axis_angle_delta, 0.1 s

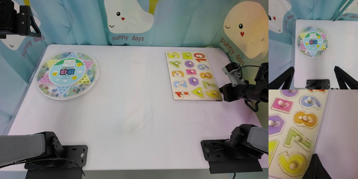R 249 -367 15, 57 9 -82, 23 -97 6, 0. L 272 344 302, 46 -3 -89, -1 -100 2, 92. Camera -59 55 546, 52 -4 -86, -4 -100 2

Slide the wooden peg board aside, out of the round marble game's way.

right position: -3.2 3.6 -0.7; rotation: 0.26 0.60 -0.76 10.1
